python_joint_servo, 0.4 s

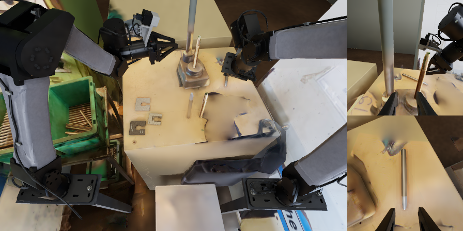R joints 19 98 60 -21 15 30, 399 -215 77, 55 -8 -83, -25 -97 -7, 34. L joints -20 124 64 63 53 -5, 439 7 161, 29 -96 1, -96 -29 6, 30. Camera -77 -5 535, 53 1 -85, 2 -100 1
right.servo_j([0.329, 1.711, 1.055, -0.370, 0.268, 0.523])
right.gripper.move(0.034)
left.servo_j([-0.352, 2.170, 1.118, 1.094, 0.919, -0.087])
left.gripper.move(0.030)

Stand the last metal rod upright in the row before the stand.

right.servo_j([0.374, 1.819, 0.973, -0.038, 0.442, 0.482])
right.gripper.move(0.035)
left.servo_j([-0.276, 1.971, 1.151, 0.688, 0.811, -0.022])
